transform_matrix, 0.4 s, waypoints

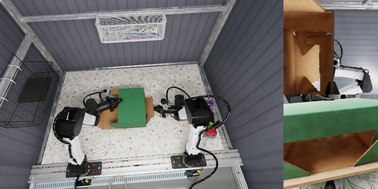R 332 -130 48, 19 97 -14, 98 -20 -6, 0. L 377 76 122, 33 -95 0, 0 0 100, 2. Camera -87 -37 962, 51 -2 -86, -7 -100 -1
right matrix: 0.087 0.979 0.186 0.332 0.125 -0.196 0.973 -0.130 0.988 -0.061 -0.139 0.048; gripper: 0.000
left matrix: 0.945 0.001 0.327 0.377 0.327 -0.002 -0.945 0.076 0.000 1.000 -0.002 0.122; gripper: 0.002

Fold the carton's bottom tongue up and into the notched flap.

right matrix: -0.020 0.981 0.194 0.339 0.053 -0.193 0.980 -0.117 0.998 0.030 -0.048 0.069
left matrix: 0.945 0.044 0.324 0.376 0.326 -0.020 -0.945 0.075 -0.035 0.999 -0.033 0.112; gripper: 0.000
